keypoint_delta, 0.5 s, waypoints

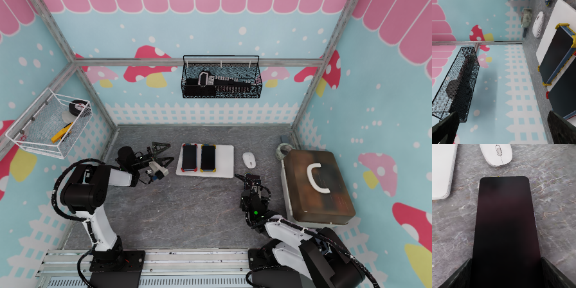R 178 859 367, 10 68 72, 99 0 -14, 75. L -211 722 526, 91 1 42, -1 100 -2, 100. Camera 896, 0 78 63, 100 -1 0

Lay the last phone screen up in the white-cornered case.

R499506500517500498487500502 L500501500500504500500495500
